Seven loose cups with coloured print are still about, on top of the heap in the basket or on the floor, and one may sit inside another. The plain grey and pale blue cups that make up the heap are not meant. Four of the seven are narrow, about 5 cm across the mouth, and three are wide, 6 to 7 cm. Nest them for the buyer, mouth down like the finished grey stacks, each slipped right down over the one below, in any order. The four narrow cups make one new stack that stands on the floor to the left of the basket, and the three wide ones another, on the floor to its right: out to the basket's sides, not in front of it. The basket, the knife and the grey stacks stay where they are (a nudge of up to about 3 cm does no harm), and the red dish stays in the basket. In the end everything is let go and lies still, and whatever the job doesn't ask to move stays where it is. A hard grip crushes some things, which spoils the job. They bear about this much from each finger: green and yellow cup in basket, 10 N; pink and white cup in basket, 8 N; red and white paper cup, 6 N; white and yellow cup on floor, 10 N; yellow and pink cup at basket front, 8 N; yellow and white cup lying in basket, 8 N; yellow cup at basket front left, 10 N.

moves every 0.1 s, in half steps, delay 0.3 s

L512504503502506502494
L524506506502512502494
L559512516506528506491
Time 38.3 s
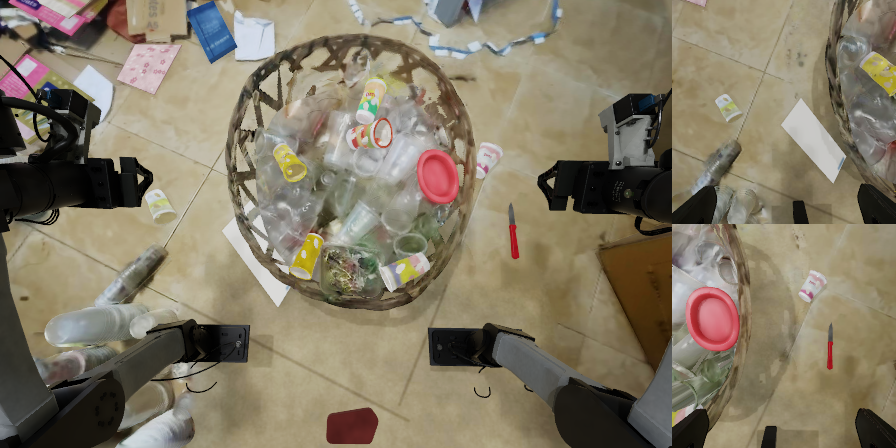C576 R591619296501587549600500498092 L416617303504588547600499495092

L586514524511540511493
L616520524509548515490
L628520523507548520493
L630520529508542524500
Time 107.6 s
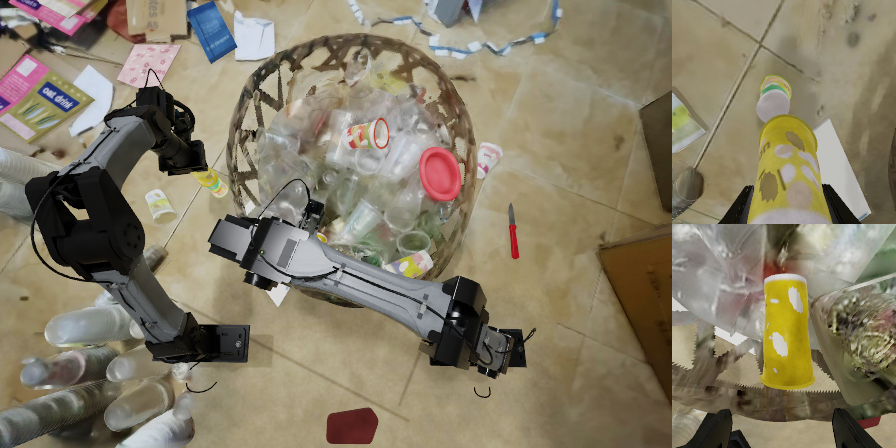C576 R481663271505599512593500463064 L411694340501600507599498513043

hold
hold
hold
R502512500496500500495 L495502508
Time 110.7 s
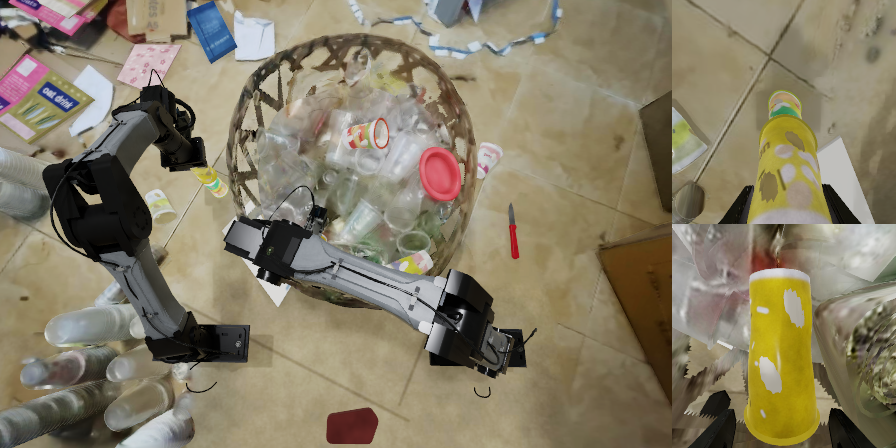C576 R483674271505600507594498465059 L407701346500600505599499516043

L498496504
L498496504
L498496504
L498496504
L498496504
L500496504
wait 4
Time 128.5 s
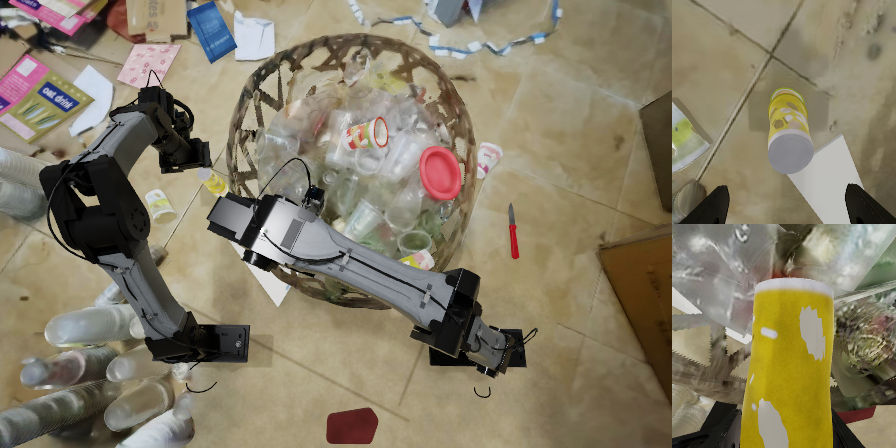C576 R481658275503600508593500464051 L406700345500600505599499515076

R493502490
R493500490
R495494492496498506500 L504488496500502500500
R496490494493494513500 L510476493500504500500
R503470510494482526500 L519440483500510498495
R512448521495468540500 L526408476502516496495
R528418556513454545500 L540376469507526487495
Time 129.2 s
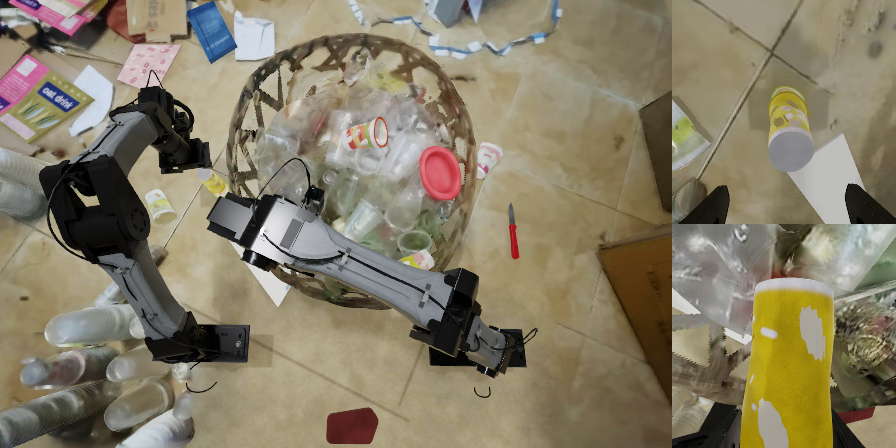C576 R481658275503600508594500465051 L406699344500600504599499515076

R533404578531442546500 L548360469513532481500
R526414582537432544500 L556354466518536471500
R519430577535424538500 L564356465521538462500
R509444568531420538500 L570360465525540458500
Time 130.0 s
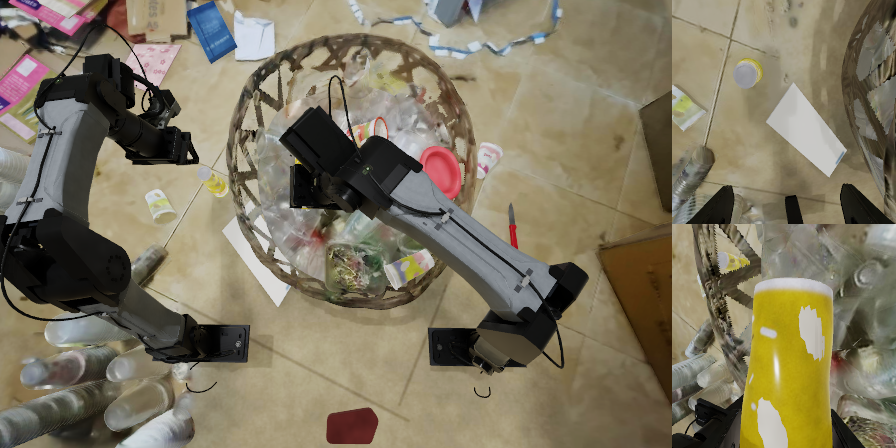C576 R485642305454586522588544516051 L419655329520597511597481487070

R489480519538428559500 L603366479540540463500
R480496507546432551500 L618376494538540467500
R470500504553434546500 L627384505536540469500
R460506501561438538500 L617430516524532474500
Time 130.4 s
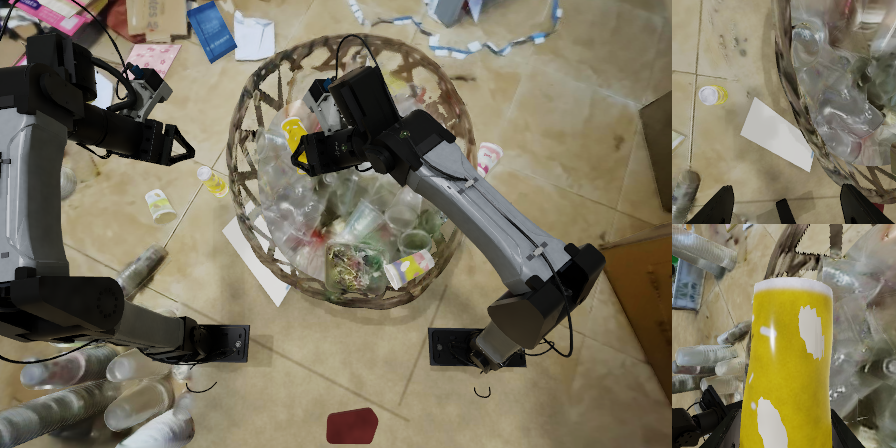C576 R483640320425564519563558551051 L430631323538589524589471466070

R456522501562442528500 L602474521515524479500
R454534501566448520500 L570508521503514484500
R456530505570452519500 L545524513493506486500
R456522503573456517500 L526530506487502489500
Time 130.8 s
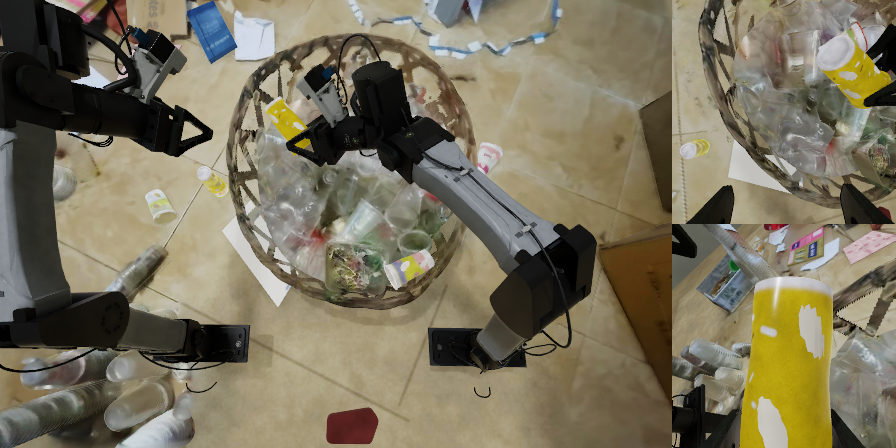C576 R477638327409538515532544584051 L447615325551579534579474444070

R454518501577458517500 L518530503487502491500
R454506501575462515500 L516526503489502491500
R458492499573466515500 L516526503489504491500
R465484492557472514500 L516524503489504491500
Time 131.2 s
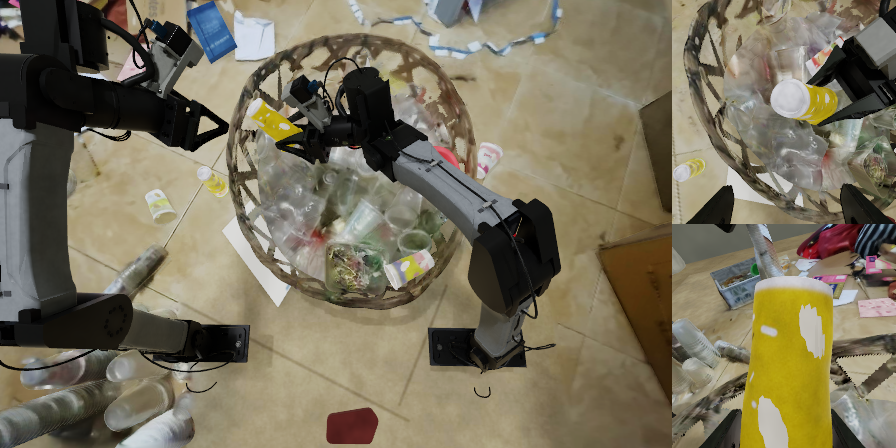C576 R470643333404525510513510599051 L451615326553578534577473443070

R471482484543476511500 L516522503491504491500
R478486477527482508500 L516522503491504493500
R484486477516484505500 L516522503491504493500
R486490477508486503500 L516522501489504493500
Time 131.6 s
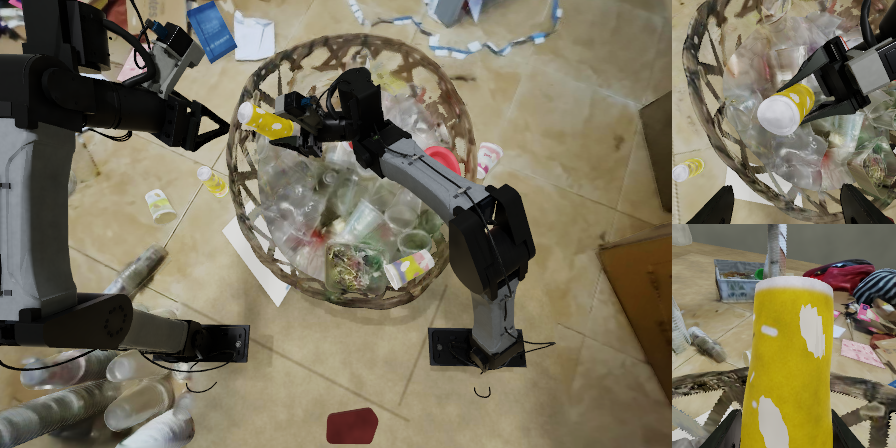C576 R466644337402518507504479598051 L451615326553578534577473443070

R488490479504488504500 L516522501489504493500
R488492479502488504500 L516522503491504493500
R488492479502488504500 L516522503491504493500
R488492479502488504500 L516522501489504493500
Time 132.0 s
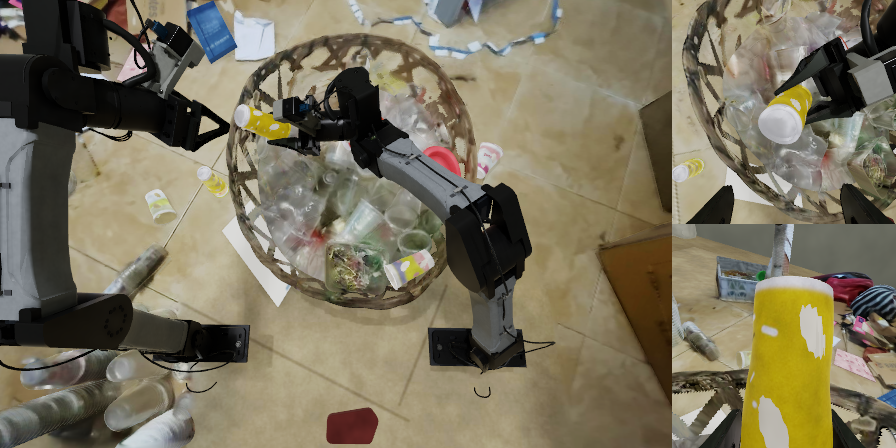C576 R465643336402516507502473596051 L451615326553578534577473443070

R488492479502488504500 L516522501489504493500
R488492479502490504500 L514522503491504493500
R489492481502490504500 L514522503491504493500
R491494483500490502500 L514522503491504493500
R493496484500492502500 L514522503489504493500
R493496486500492502500 L514522503489504493500
R493496486500494502500 L514522503491502493500
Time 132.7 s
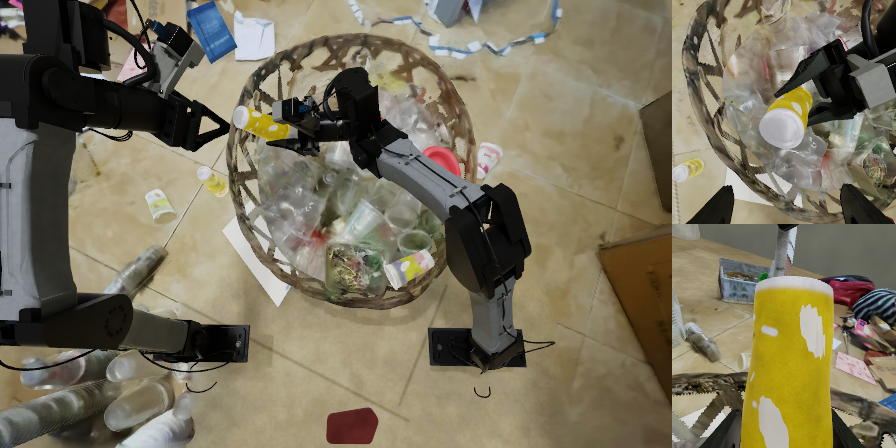C576 R464642335401516505500473596051 L451615326553578534577473442070

R493496488500494502500 L512522503491502493500
R493496488500494502500 L512522503492502495500
R493496488500494502500 L512516501492502495500
R493496488500494502500 L512516501492502495500
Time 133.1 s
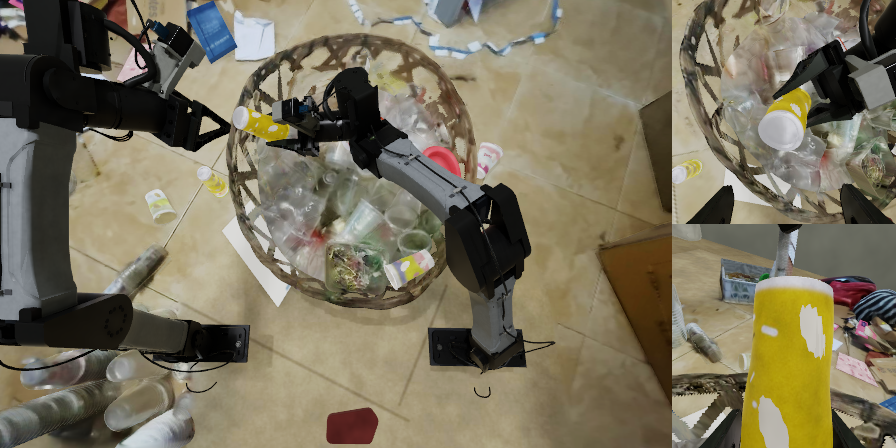C576 R464642335401516504500473596051 L451616326554578533577472443070

R493496488500494502500 L510516503494502494500
R495496488500494502500 L510516503494502494500
R495496492 L510516501492502495500
R498498496 L510516501492502495500
L510516503494502494500
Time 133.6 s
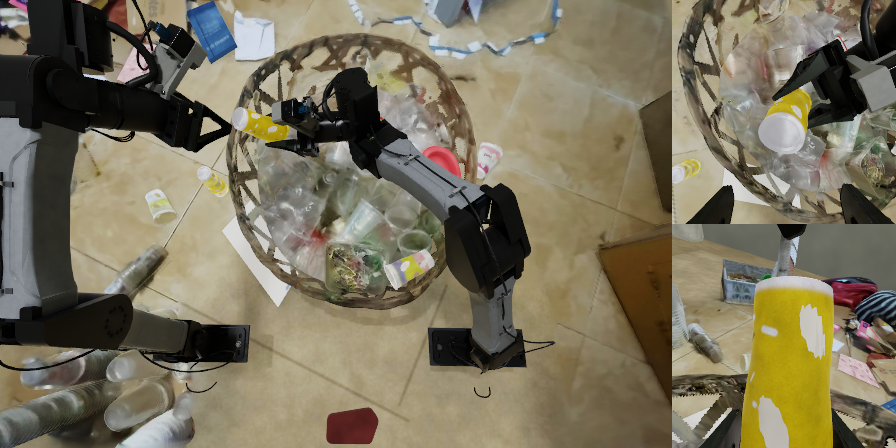C576 R464642334401515503499473596051 L452616326554578533577471443070

L510516503494502494500
L510516501492502495500
L510516501492502495500
L515526509493502490500
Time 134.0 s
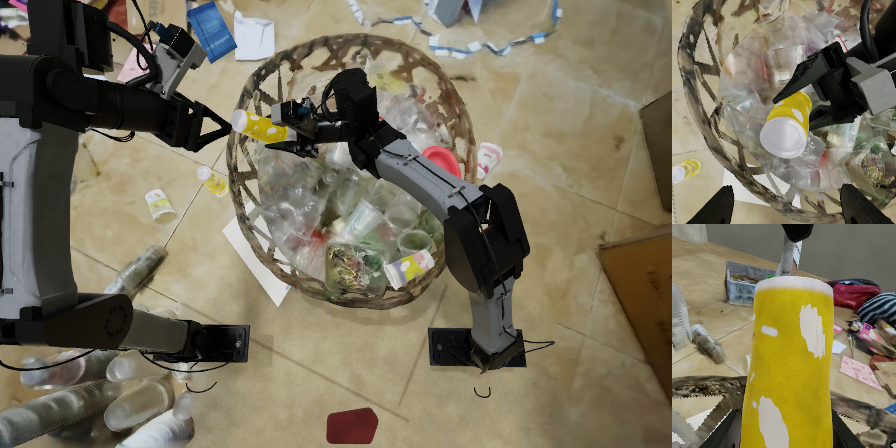C576 R464642334401515502498473596051 L452616326554577533577471442070

L519534515493504488500
L531550518493504482500
L537552519492506478500
L539552511490506477500
L532534504491504481500
L532528500491504485500
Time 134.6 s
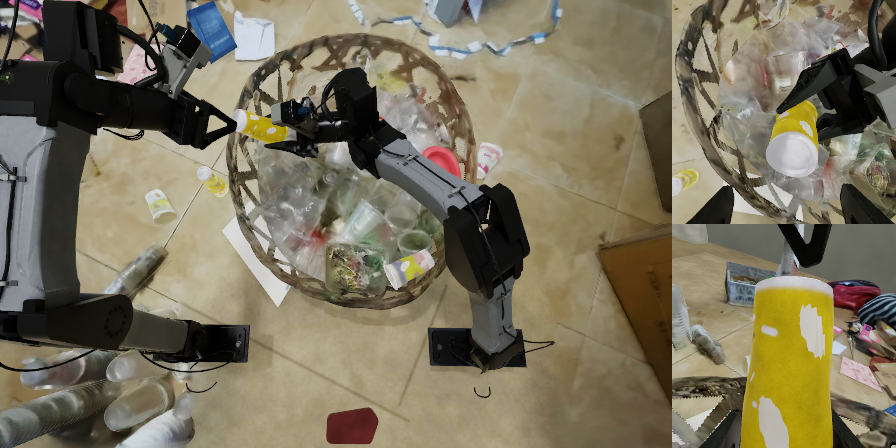C576 R464642334401515502498473596051 L454622330557575534575469441070

L532524500493504488500
L530526500493504490500
L526526498491502493500
L522524498491502493500
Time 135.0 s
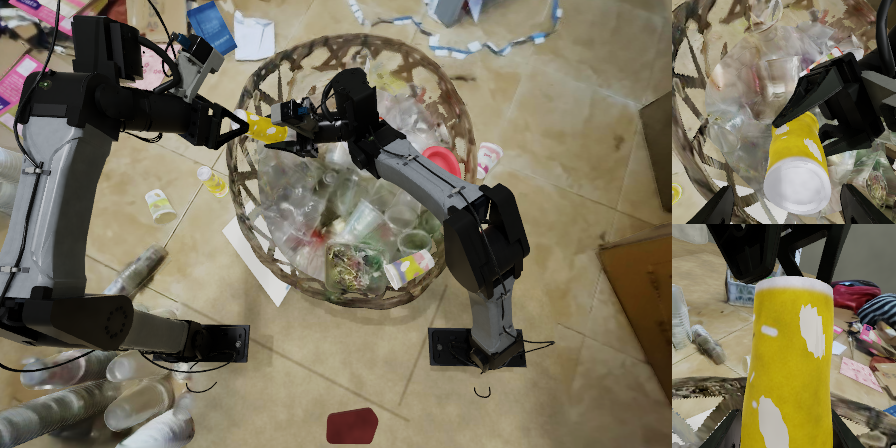C576 R464642334401515502498473596051 L457626332562571533572464441070

L520522499493502492500
L518524501493502492477
L520526501492502495477
L518522499492502495490
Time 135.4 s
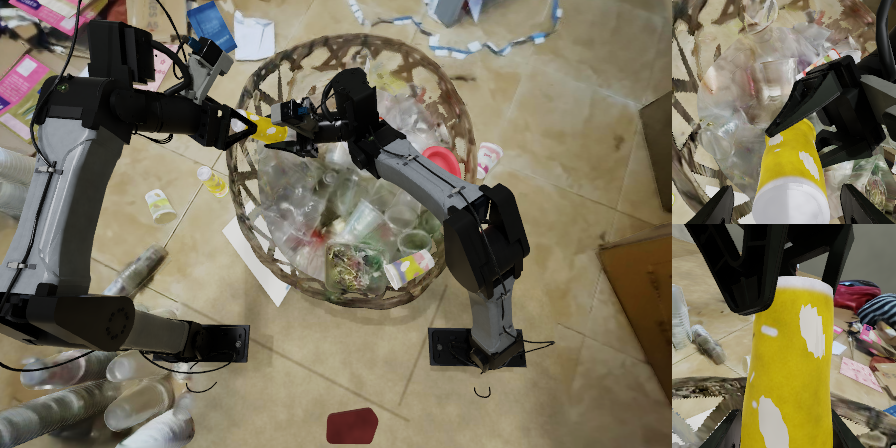C576 R464642334401515502498473596051 L460627333563571533572463441070

L516520497492502495500
L512522497492502495500
L510522497492502495500
L510520497494502496500
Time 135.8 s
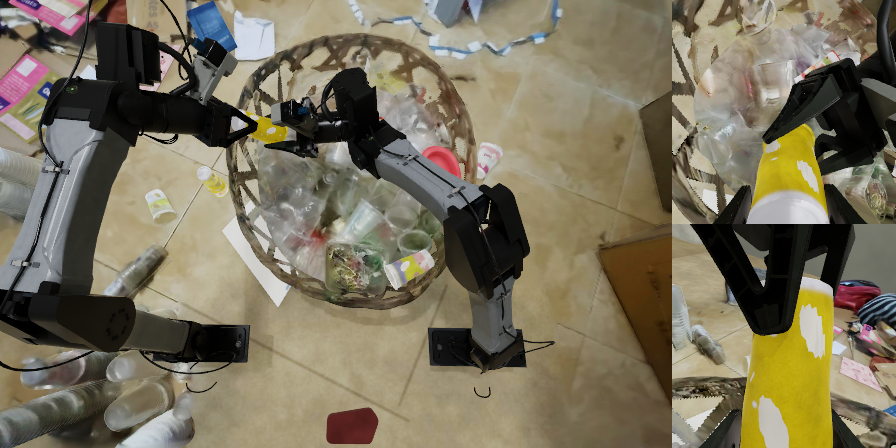C576 R464642334401515502498473596051 L461628333564570532571463441048

L510518497494502496500
L510518497494502496500
L510518497494502496500
L508518497494502496500
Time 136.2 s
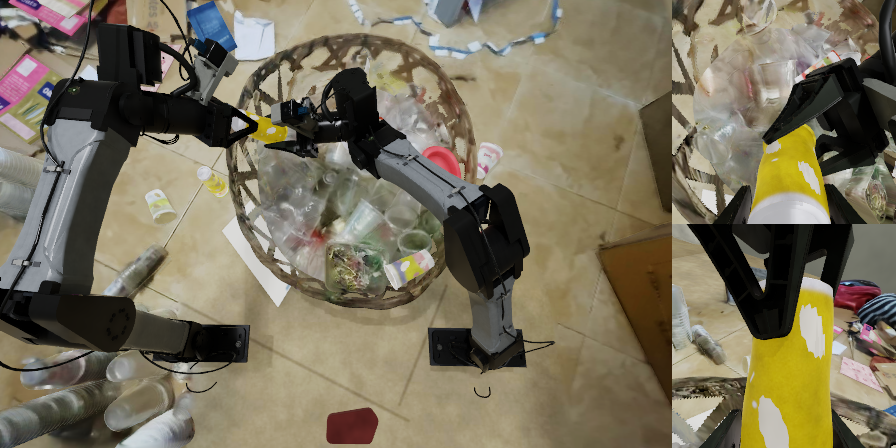C576 R464642334401515502498473596051 L461629333564570532571463441048

L508518497494502496500
L508518497494502496500
L508518497492502497500
L508518497494502496500
L508518497494502496500
L508518497494502496500
L508518497494502496500
L508518497494502496500
L508518497492502497500
L508518497494502496500
L508516497494502496500
L508516497494502496500
L508514497494502496500
L508514497494502496500
L508514497494502496500
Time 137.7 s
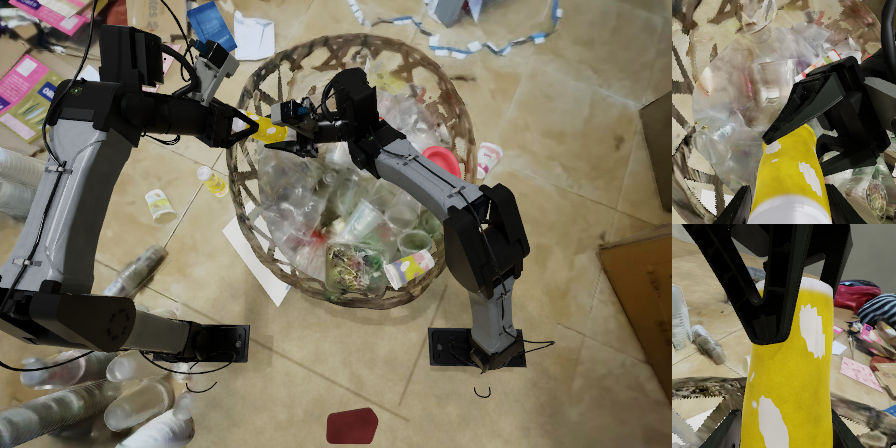C576 R464642334401515502498473596051 L461629333564570532571462441048

L508514497494502496500
L508512497494502496500
L510516499492502495500
L512520503490502495500
L510522503490502495500
L508522503492502497500
L506518504494502496500
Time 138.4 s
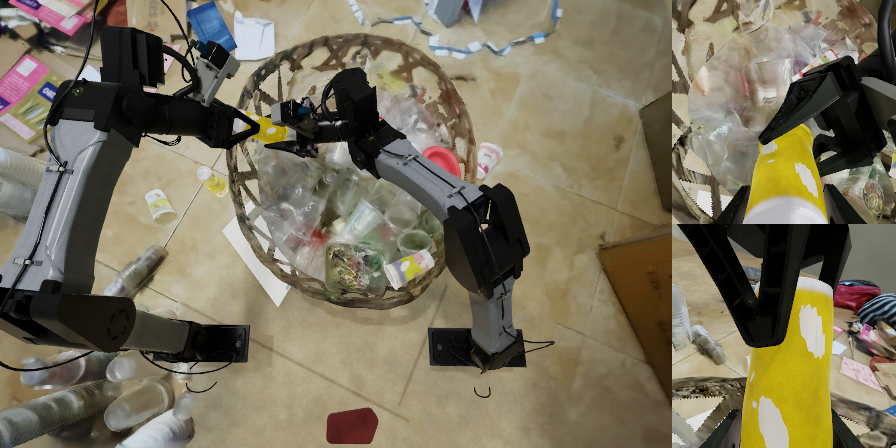C576 R464642334401515502498473596051 L462629332565570531570461441048

L506516504494502498500
L506516504494502498500
L502510502498500500500
L498506500500500502500
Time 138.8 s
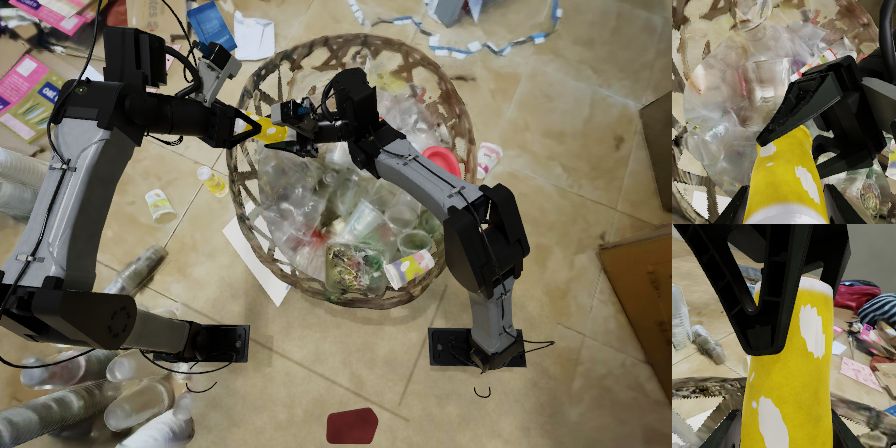C576 R464642334401515502498473596051 L463630333566569530570459441048

L498506500
L498504500
L498504500
L498504500
L498504500
L498504500
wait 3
L498502502500500502493
L498502502500500500493
hold
hold
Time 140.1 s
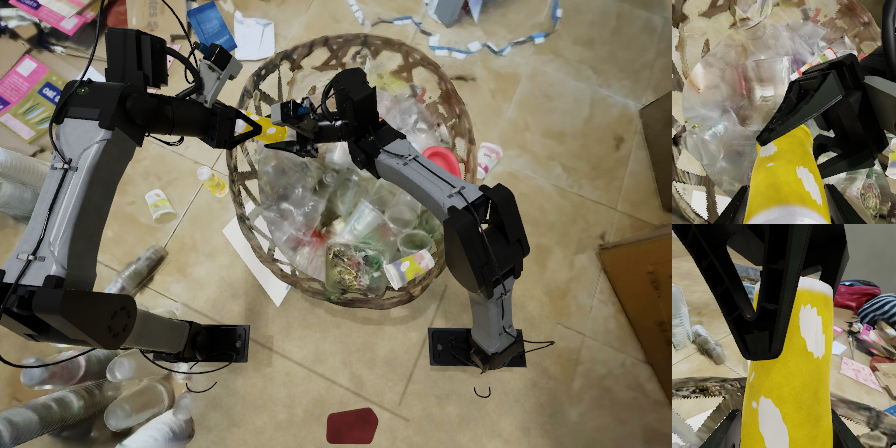C576 R464642334401515501497473596051 L462631333565570530570459442045

hold
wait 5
R500500500500500500528
R500500500500500500528
R500500500500500500514
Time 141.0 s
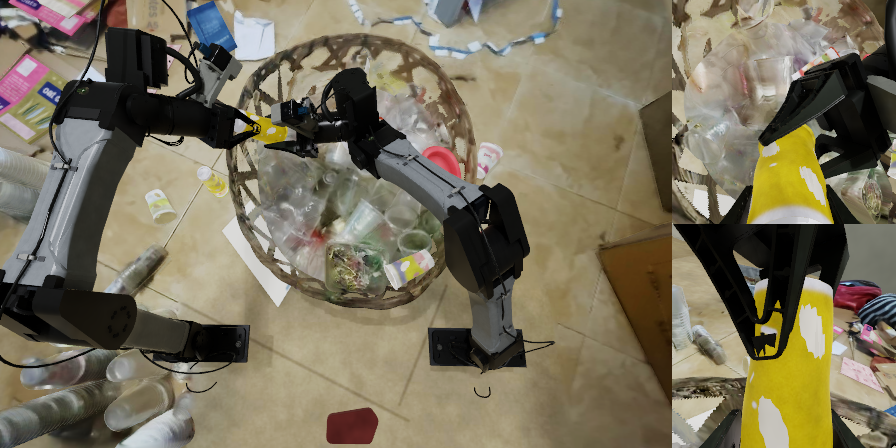C576 R463642334401515501497473596051 L462631333565570530570460442042

hold
hold
hold
R506498500
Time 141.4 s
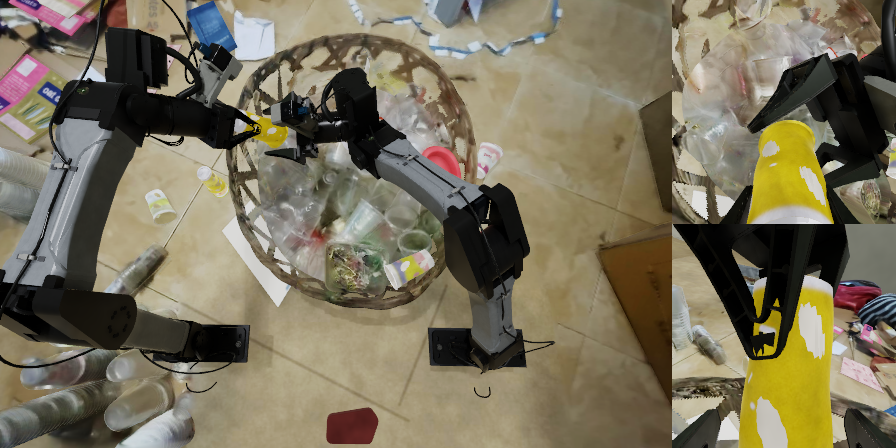C576 R463642334401515501497473596078 L463630332566570530570459441042

R514498501
R538494499
R562492498
R601482489500500498495
R637458486504500498495
R639452450513504483491 L486500499498494504500
R624462415520506471494 L472498498497488508500
R602486385531504456492 L429498493495472518500
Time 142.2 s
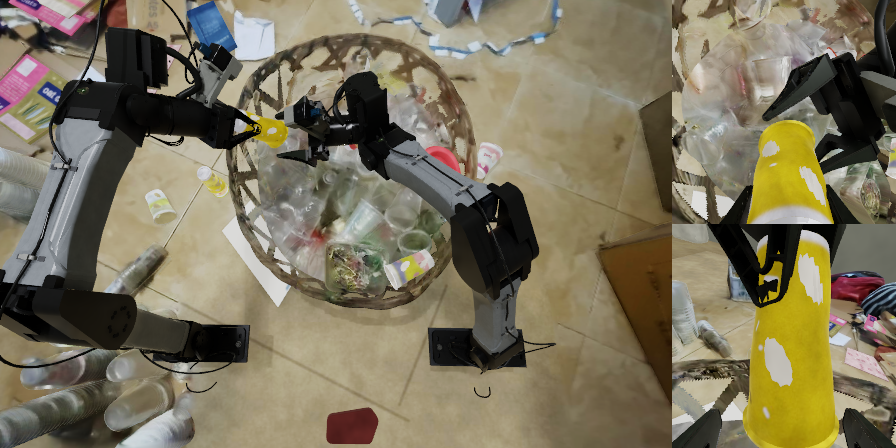C576 R475645334402518503499479598074 L463630332566569529570459441042

R592510377540504445494 L389496492494458528500
R596528383543502433500 L347502491495452542500
R602536387543500425500 L327500488496454552500
R605536392534494419500 L324522500496464558500
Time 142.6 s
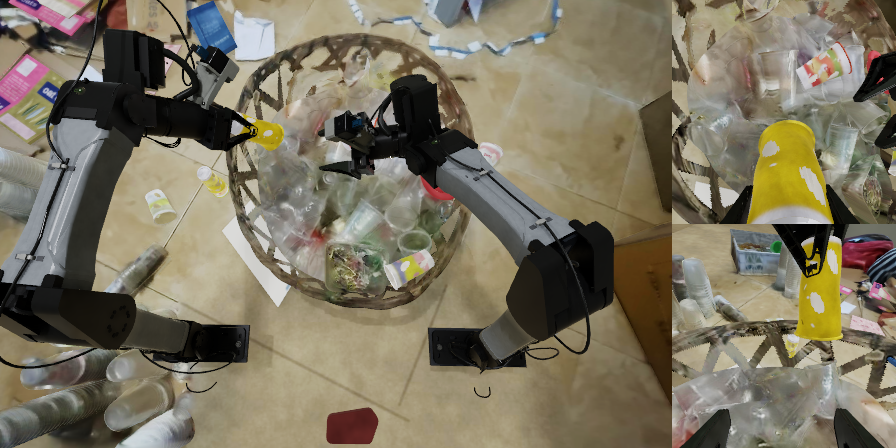C576 R497643315410544507497479598063 L453634332556576531579462452042

R607538394526490416500 L329540516496476560500
R605538396514486415500 L350568534490480553500
R603532397506484415500 L369602545481478545500
R602522405500482418500 L383624546474472536500
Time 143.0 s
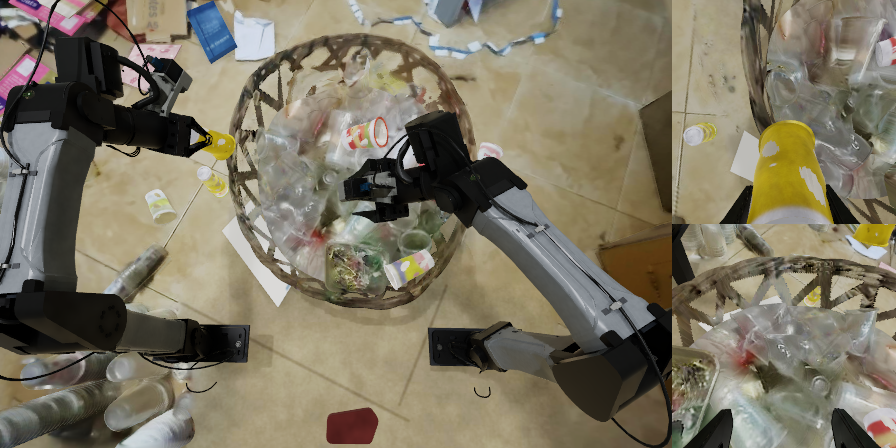C576 R510647296432573508485476596063 L431639331533588535592478468042

R600512413501480422500 L390628536470464530500
R580524440504484442500 L409634520470464524500
R560536464507486459500 L425638513473464522500
R543538479506492476500 L454616503481472517500
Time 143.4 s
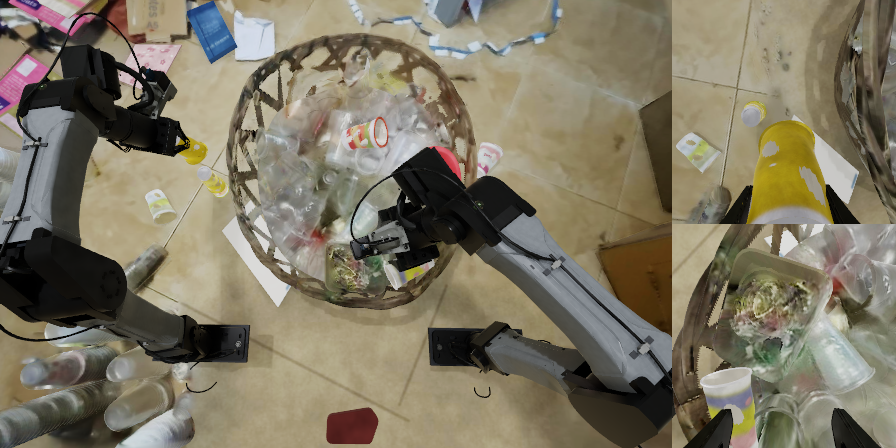C576 R526654275474596493466497594063 L414660339515596524597490480042

R535536480503496484500 L475598490485478513500
R523520486503498492500 L485560489491484511500
R519510487 L489534493495488508500
R515506487 L490514495497490508500
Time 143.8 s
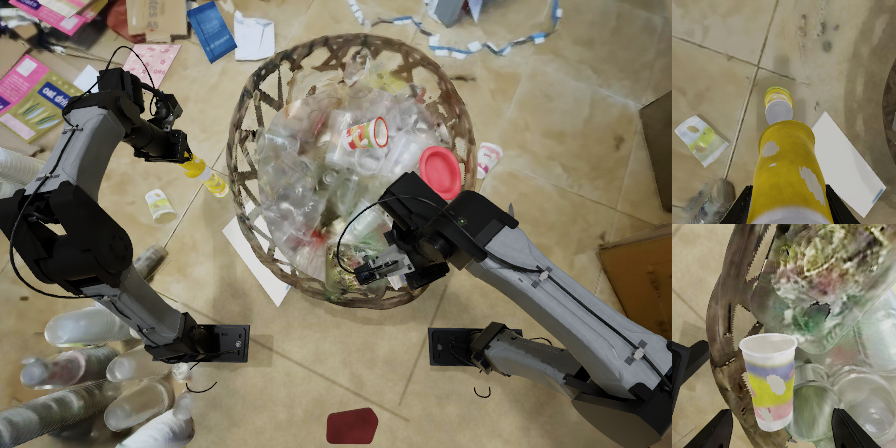C576 R532659271491599495461501592063 L407683341507599514600494493042

R515506487 L490508497498492506500
R515506485 L490506497498494506500
R515506485 L492504497498494506500
R515506485 L490502497496494506500
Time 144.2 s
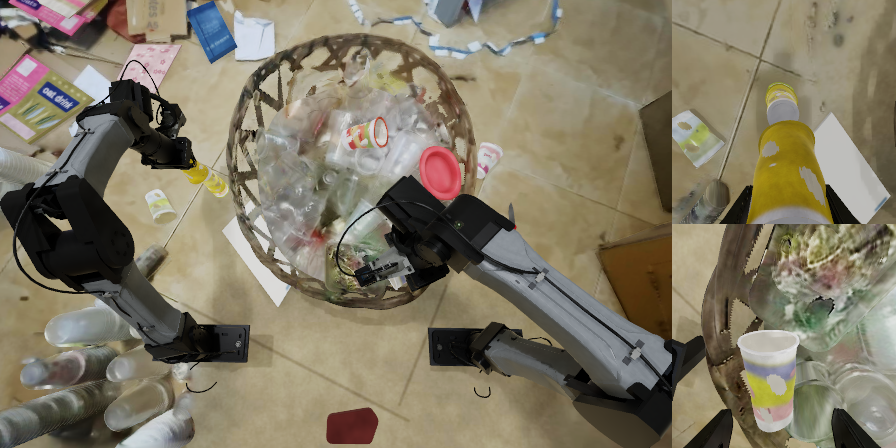C576 R532659271492600496461500592063 L407685340506599514600495495042

R515506485 L490502497496494506500
R515506485 L490500499498496506500
R511504489 L490500499498496506500
R508504493 L490500499498494506500
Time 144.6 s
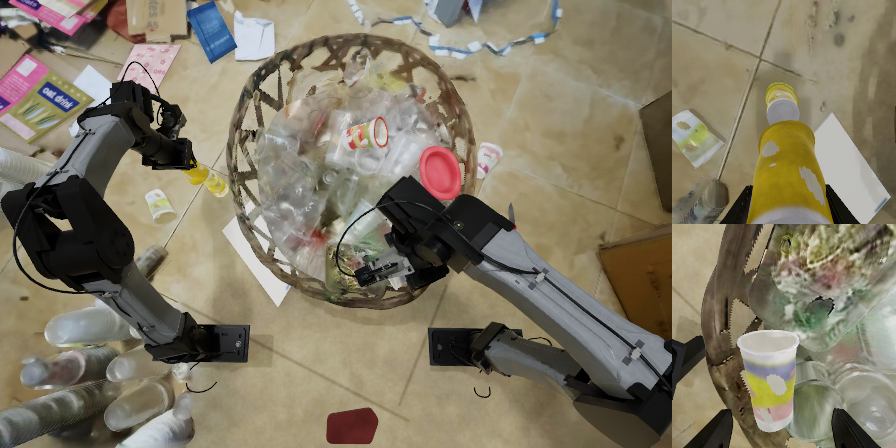C576 R533659271492600496461501592063 L407686340506599514600495496042

R504502498 L490500499499496508500
R504502498 L490500497499496508500
R504502498 L490500497499494508500
R504502498 L492500499498496506500
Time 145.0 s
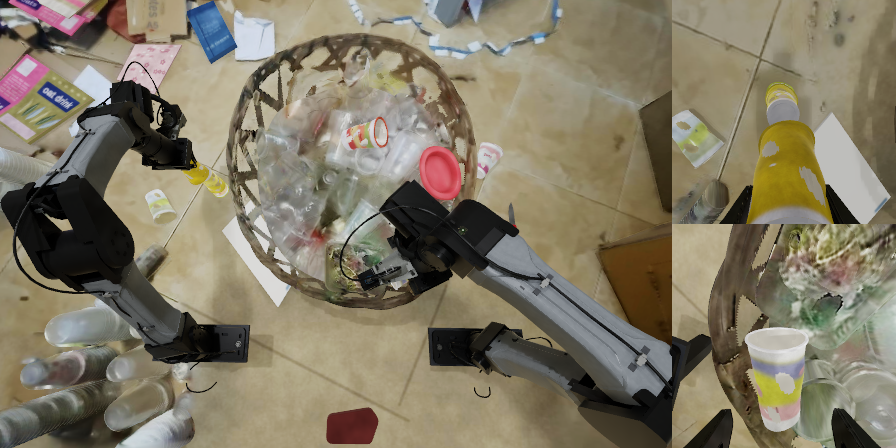C576 R534660270492600496461501592063 L407686340506599514600495496042

R504502498 L490500499498496506500
L490500499498496506500
L490500499498496506500
L490498499499496508500
L490500499499496508500
L492498499498496506500
L494498500498496506500
L494498500498496504500
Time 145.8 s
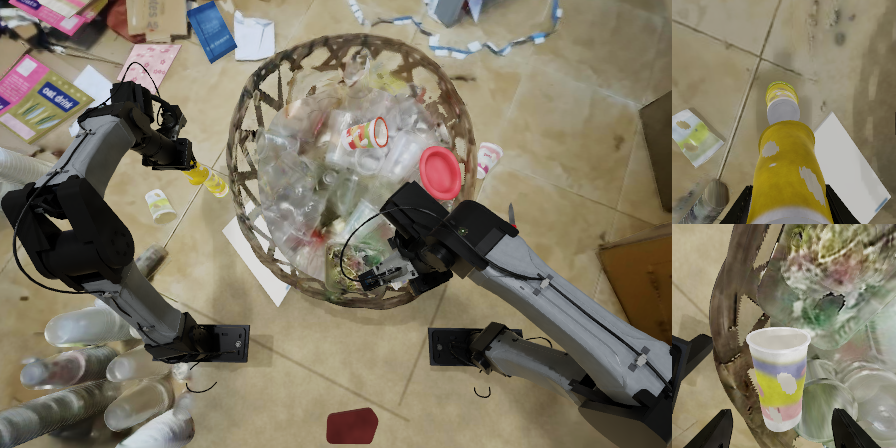C576 R534660270492600496461501592063 L407686340505599513600495496042

L494498500498496504500
L494498500498496504500
L494498500498496504500
L494498500498496504500
L494498502
L496496504
L498496506
L500494506
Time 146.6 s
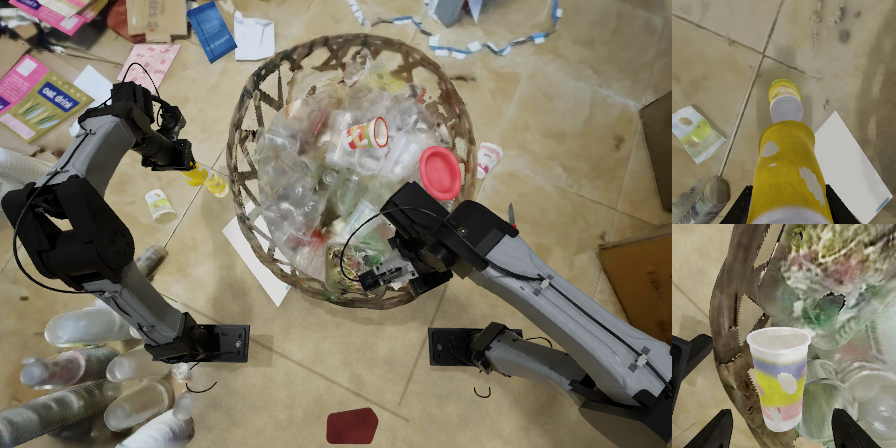C576 R534660269492600496461501592063 L406686339504599512600496497042

L500494506
L500494506
R498506498500498496500 L503494516
R496514496502498494500 L504496524506500502500
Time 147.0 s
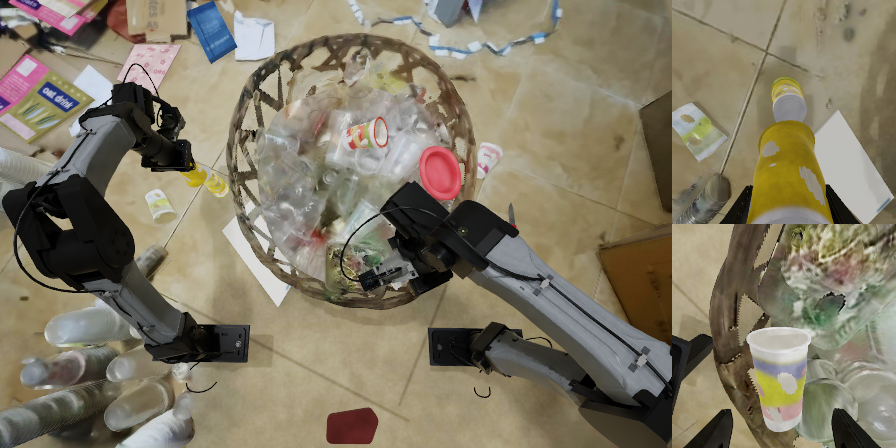C576 R534660269492600496461501592063 L406687339503599511600497498042

R494524494502498494500 L506504526506500502500
R492528495 L504512524
R494526496 L502512524
R494522498 L502510524506500500500
R494518498 L502504522506500502500
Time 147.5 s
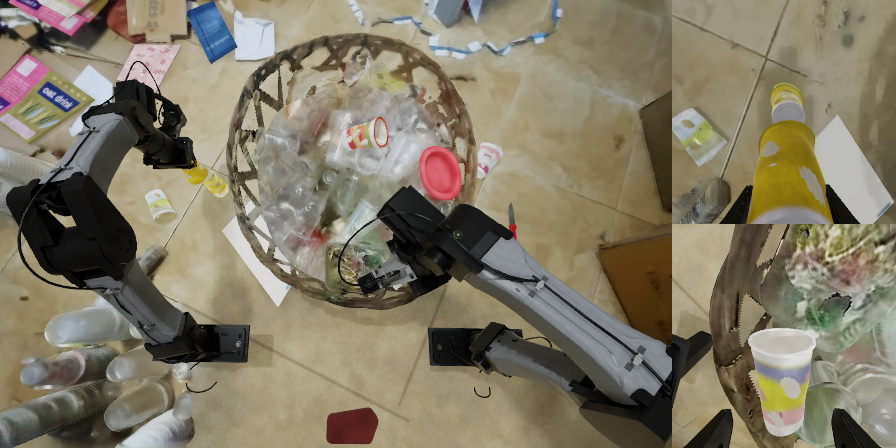C576 R534662269495600497459501591063 L406688342503599513600498498042

R492516499 L503504518506500502500
R492516499 L503508518
R494516498 L501510516
R494512500 L501508510
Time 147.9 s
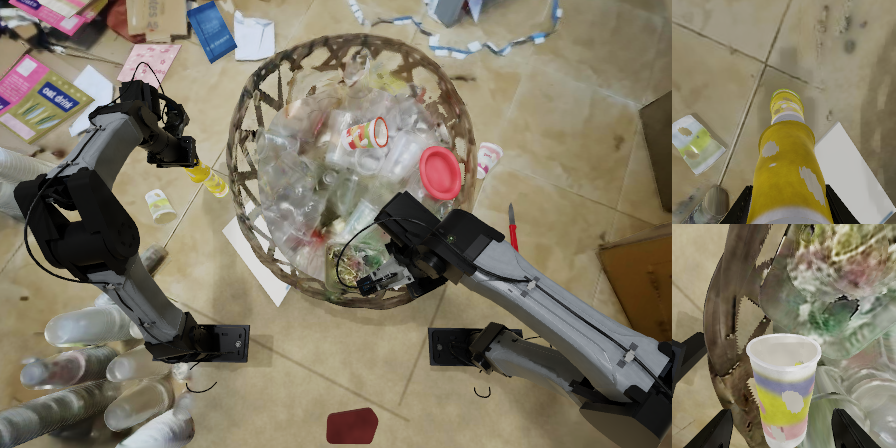C576 R534665268495600497459501591063 L407690344502599514600498498042

R494508500 L501502510
R492506501 L501496510
R494506500 L501496510
R494506500 L501496510
